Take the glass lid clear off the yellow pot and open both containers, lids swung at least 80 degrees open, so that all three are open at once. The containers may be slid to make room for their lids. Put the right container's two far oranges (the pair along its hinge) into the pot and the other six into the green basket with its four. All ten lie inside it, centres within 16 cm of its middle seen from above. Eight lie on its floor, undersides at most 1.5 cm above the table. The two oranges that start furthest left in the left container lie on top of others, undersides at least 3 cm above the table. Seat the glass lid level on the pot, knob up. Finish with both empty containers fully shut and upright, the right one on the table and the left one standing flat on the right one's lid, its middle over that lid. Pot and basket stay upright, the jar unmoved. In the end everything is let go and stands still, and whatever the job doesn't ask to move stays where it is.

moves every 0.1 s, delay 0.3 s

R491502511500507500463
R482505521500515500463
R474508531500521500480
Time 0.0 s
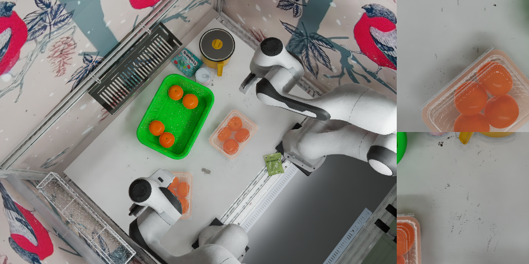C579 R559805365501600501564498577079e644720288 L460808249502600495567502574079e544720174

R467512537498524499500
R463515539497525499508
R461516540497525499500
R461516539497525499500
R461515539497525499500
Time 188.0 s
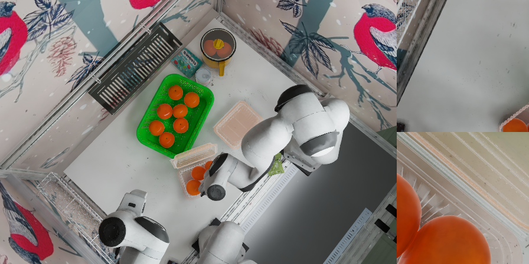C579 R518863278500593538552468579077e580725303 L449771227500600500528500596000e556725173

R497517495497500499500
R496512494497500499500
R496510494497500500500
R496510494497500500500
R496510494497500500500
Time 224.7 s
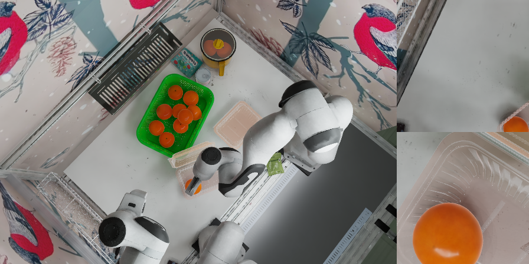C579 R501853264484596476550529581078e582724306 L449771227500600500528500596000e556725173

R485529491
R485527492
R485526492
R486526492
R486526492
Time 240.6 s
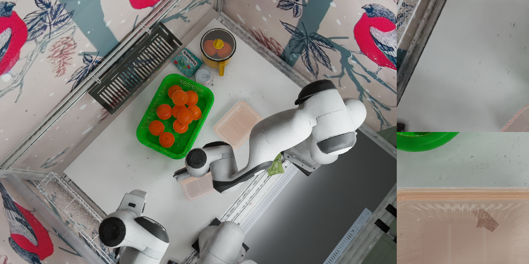C579 R502839271503600493592500538078e592719304 L449771227500600500528500596064e556725173

R512515490499490500500
R517509499497479502500 L505520510498495499500
R522505506496468504500 L510540521496489497500
R527503512495462505500 L515559531495484496500
R532499515495460505500 L517569537495481494500
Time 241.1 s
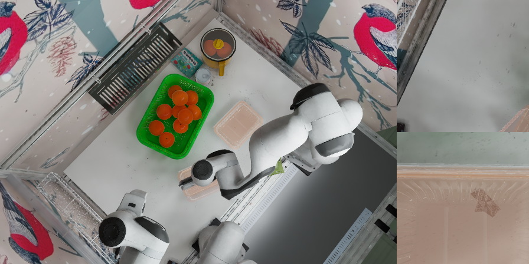C579 R507845265502600494590501543078e590720302 L449771227500600500528500596064e556725174

R534496516495460506500 L520572537496480494500
R535494516495460507500 L521571534496479493500
R535494515495460507500 L524570530496479494500e475486517
R534495516496459507500 L526569527496479494500e473487516
R534496516496459507500 L529568526497479494500
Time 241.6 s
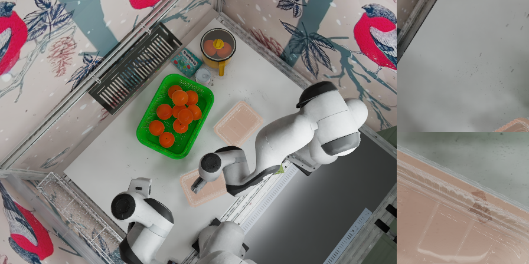C579 R515846269500599489556509582078e596718303 L455795239505600492510508599064e552722179

R533496516496459507500 L532568526497479493500
R533496516495460507500 L533569526496479493500
R532496516495460507500 L534570526496479493500
R533496516495459507500 L534570526496479493500
R534496514495459506500 L534571526495479493500
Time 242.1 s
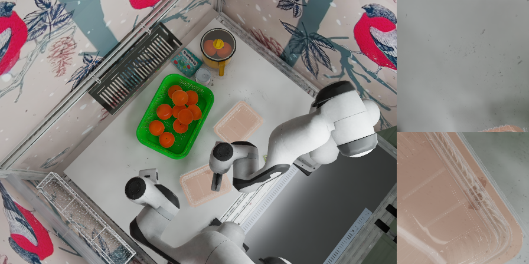C579 R524845274500599484511516598078e605715302 L463818246513598488489513598064e543717186

R527496508496471504500 L524550520497484495500
R519496503497483502500 L515530515498489496500
R513496498497492501500 L508512511500493497500
R509497496497496500500 L504501509501494499500
R508498496497497500500 L502496510502495500500
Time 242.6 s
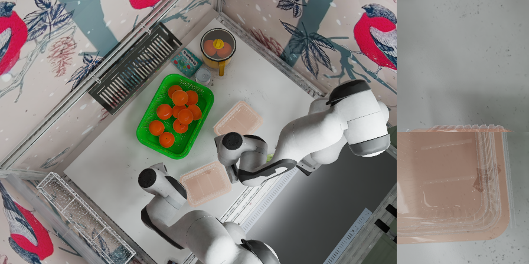C579 R532845280501598480466519592078e614714303 L473842252521597485471521593064e529714197

R508499497497498499500 L502495509502496500500
R507499498 L502496508501497500500
R505499499 L503497505
R502499500 L502498502
hold
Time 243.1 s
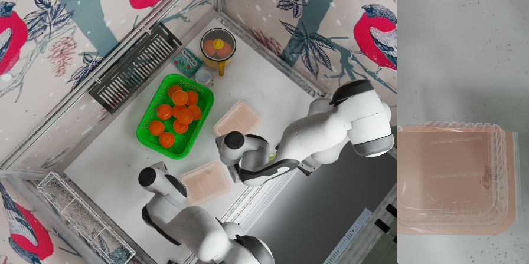C579 R534844280502598478461521590078e616714303 L474844254523596487467521592064e525714200

L501500498
L500500498
L500500498
L500500498
L500500498
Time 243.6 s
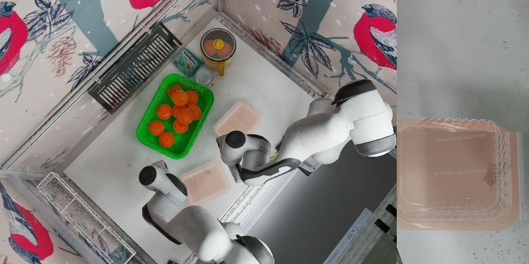C579 R535844280502597478461521590078e617714303 L474843255523596487466521592064e525714200

L500499498
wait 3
R505513489500499500486 L505511487500499500500
R510526479500498500486 L511524475500498500500
R512538474501497500500 L515535467500497500500
R512548473502496500506 L516542464501497501500
R507551480502497500500 L512545474
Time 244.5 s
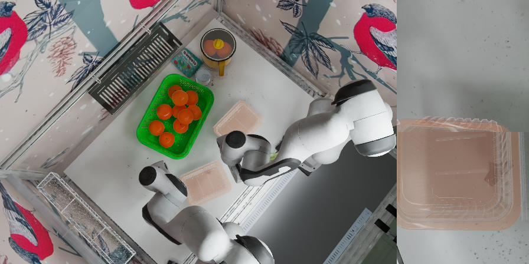C579 R535844279502597477461522589062e616714302 L475844254524596487465521591064e525714200

R501551488 L507546485
R497549494 L503547495
R493547495 L501549500
R492546494 L500550502500502497500
R491546492 L500551502500502497500
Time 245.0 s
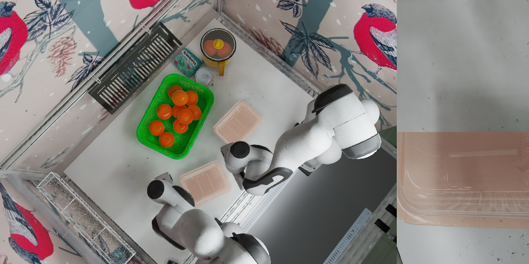C579 R541858273502598479458520588063e603716300 L479856244522597488461520590064e521714202

R491536493 L498540503500502497500
R491526493 L496529504500502497500
R491515493 L496518504500503498500
R490508493 L495511504500504499500
R490503493 L497506504501504500500
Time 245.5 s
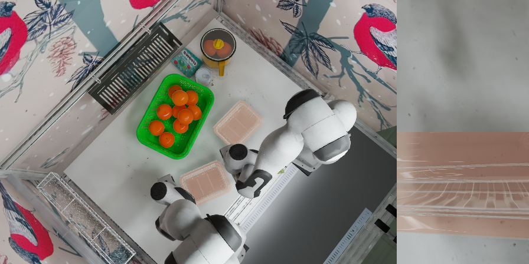C579 R541871273503598479457520588063e586722299 L481869243523597488460520589064e505717213

R490501493 L498504503501504500500
R487501492 L503504504
R485500491 L507503505
R483500490 L511502507
R482500489 L514501508
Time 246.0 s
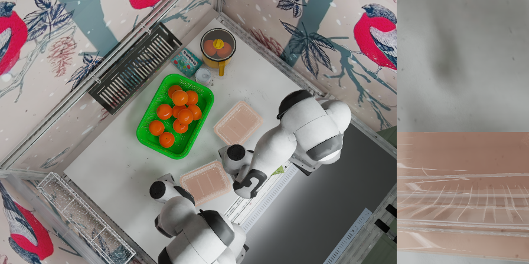C579 R540873272503598479458521588063e582724299 L481871244524596488461521590064e501718216

R482500488 L516500508
R482501488 L517500508
R486502490 L514500505
R489502491 L512500503
R489502491 L511500503
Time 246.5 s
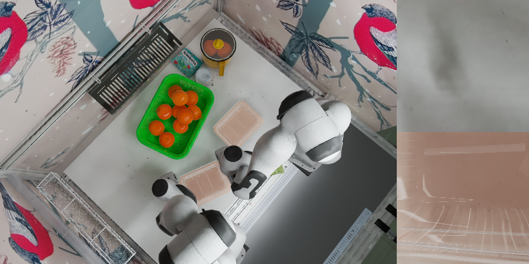C579 R535872271502598479457520588063e582724299 L483871246524596488463520591064e501718216

R489502491 L511500503
R489502491 L511500503
R489502491 L511500503
R489502491 L511500502
R489502491 L511500502
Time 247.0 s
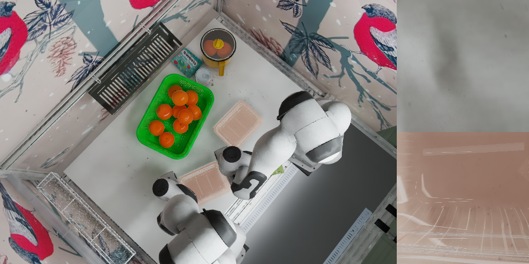C579 R535872271503598479458520588063e582724298 L483871246524596488462520590064e501718216

R489502491 L511500501
R488487493499498500500 L511486501499500500500
R486473495499497500500 L511472500499498500500
R485458496499496501500 L510458499499497500500
R483446496499495503500 L509448499500497501500
R483438494500494504500 L509443497500497502500
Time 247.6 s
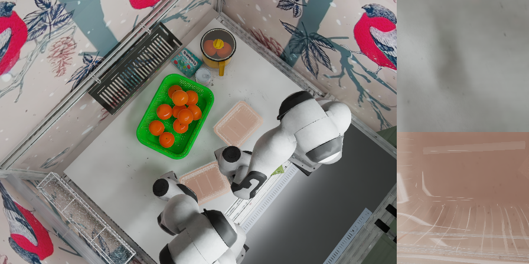C579 R535872271504598479458521588063e583723298 L484870246525596489461521590064e504718215

R484436494500494504500 L510443496500496503500
R485438496501494504500 L512446498500496503500
R486441499501494505500 L513451500500495502500
R491452508501494505500 L519461510500495501500
R496461517501494504500 L524471519500495501500
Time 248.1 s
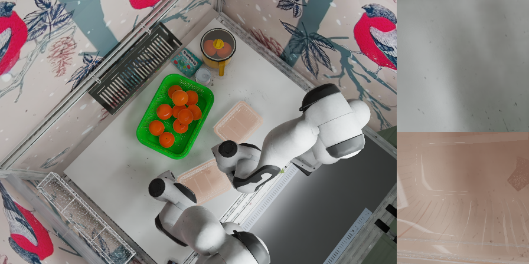C579 R534855273508597477453524585063e600717302 L483852246526596489456521587064e526714200

R505474530502494504500 L532483531501495500500
R511484539502493504500 L538492541500495500500
R514489545502493504500 L541496548500495498500
R515491548502493504500 L542498551500495498500
R515491549502493503500 L541501553500495497500
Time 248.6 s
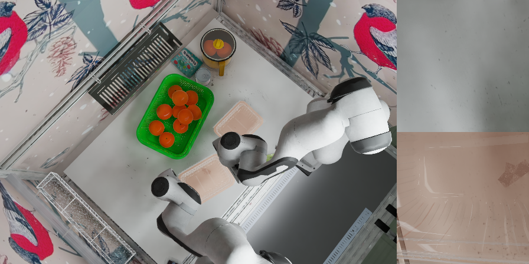C579 R536844279508597477449524582063e615714305 L487841250524597491451520585064e541716190

R514490549502493504500 L541503554500495497500
R515490549502494504500 L541505554499495496500
R515489550502494504500 L541506555499495496500
R516489550502494503500 L542506556499496496500
R516490550503494503500 L542506557500496496500
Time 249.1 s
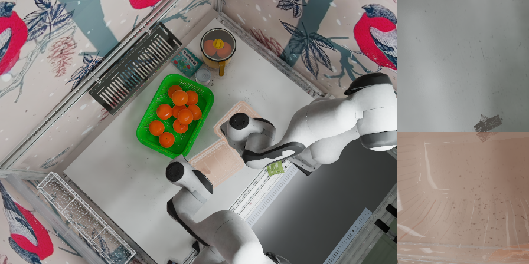C579 R546844300509597477442524578063e626714307 L500839266523597494444518581064e539716192

R517490550503494503500 L543505557500495496500
R517491550503493503500 L543505557501495495500
R517491550503493503500 L543504557501495495500
R517492550503493503500 L543504558501495496500
R518492550503494502500 L543504558500496496500
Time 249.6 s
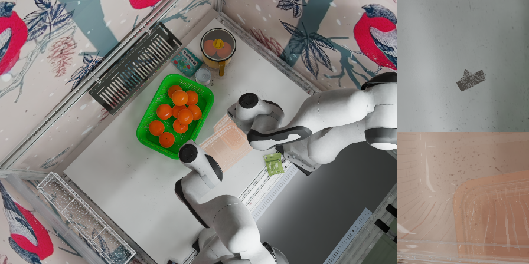C579 R554844316510597477438524575063e634714308 L510840280523597494439519577064e533715199

R518493550503494502500 L543504559500496497500
R518493549503494501500 L542504559500496497500
R517493549503494501500 L541504558500496497500
R512496539503495501500 L534508550501497497500
R506500529503495500500 L528511542501498497500
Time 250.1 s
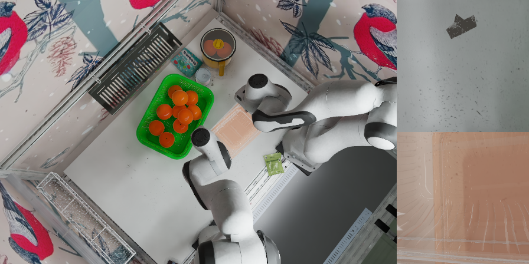C579 R564844337510597478432523570063e638715307 L523840298524597496434519573064e525715210

R500505517503496499500 L520515531501499497500
R496511509503497498500 L515517523501499497500
R493515505503497498500 L512517520
R492519504503497498500 L511517519
R491521504503497498500 L510517519
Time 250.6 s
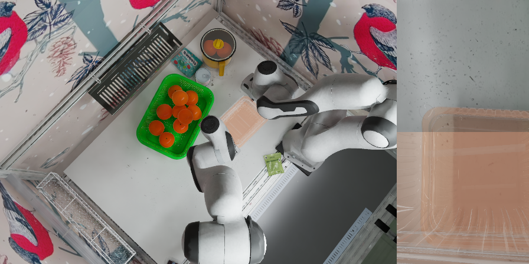C579 R569843347508597478430522568063e638715307 L529842306525597496432520571064e518717219

R491521503503497499500 L510518518
R491521502502497499500 L509518517
R491520501502498499500 L509518517
R491516500 L508514516
R490511500 L508509516
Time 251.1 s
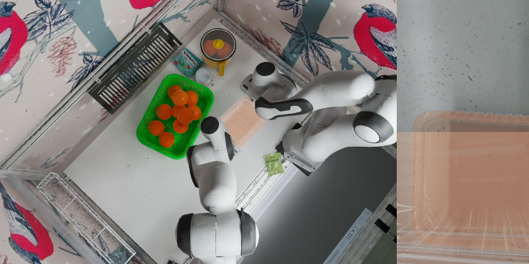C579 R569849348510597479430522568063e632714310 L530849307526596496432521570064e513719225

R490508500 L507505516
R490506500 L507503516
R494506503 L504503513
R497506507 L500503509
R503506512 L495503504
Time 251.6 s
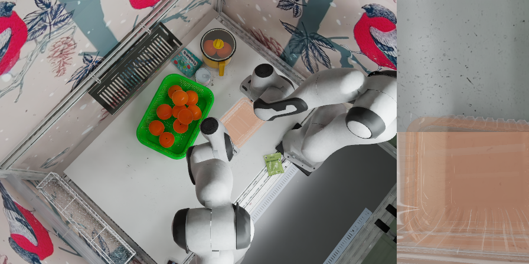C579 R569852348510597479430522567063e628714313 L530852307527596496432522570064e511720227

R509506517 L489503497
R515503525 L481501490
R521501532 L473499482
R517487537503499499500 L463485480
R511473540502499499500 L457469479
R500458536 L457454482
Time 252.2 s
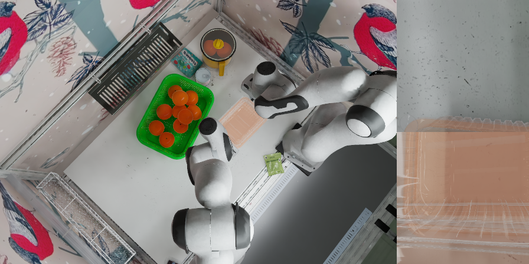C579 R572852351509597478429522567063e628714313 L528852307527596497432522570064e511720226

R491448531503499499500 L458446485501501503500
R488447525503498499500 L464446488501501503500
R489449520504499499500 L468449491501500503500
R494465514504499498500 L479465494
R497480510504499498500 L487480497
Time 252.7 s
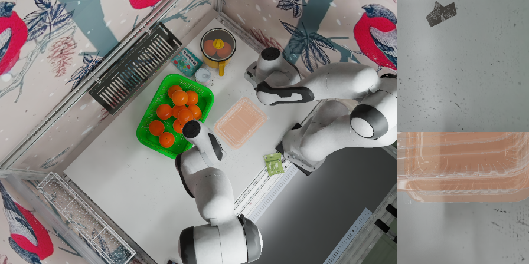C579 R573842361509597477429522567063e633714310 L515841302529596496433523570064e517716217

R500492507504500497500 L494492498
R502497506504500496500 L496499499
R502498506504500496500 L496500499
R502498506504500496500 L496500499
R502498505503501497500 L496500499
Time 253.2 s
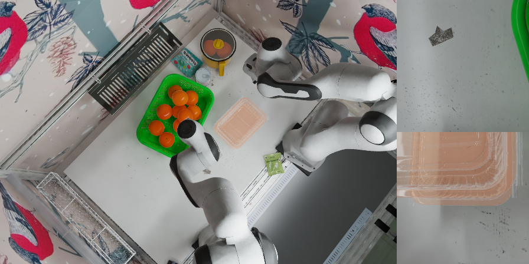C579 R570832364507597477428521566063e639715307 L509831301525597497432520570064e525714208

R501498505502501498500 L497500499
R501499504
R501499503
hold
hold
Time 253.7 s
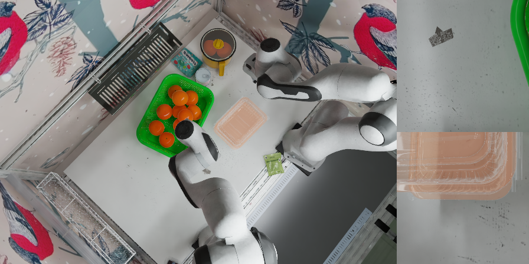C579 R571832365510598480428521567063e638715306 L508831300527596497432521570064e525714208

hold
hold
hold
hold
hold
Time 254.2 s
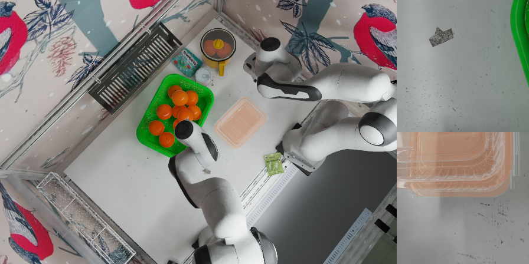C579 R571831366510598480429521567063e638715306 L508831300527596497432521570064e525714208

hold
hold
hold
hold
hold
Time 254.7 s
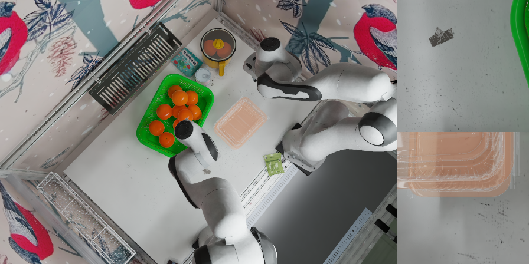C579 R571831365510598480429521567063e638715306 L508831300527596497432521570064e525714208

hold
hold
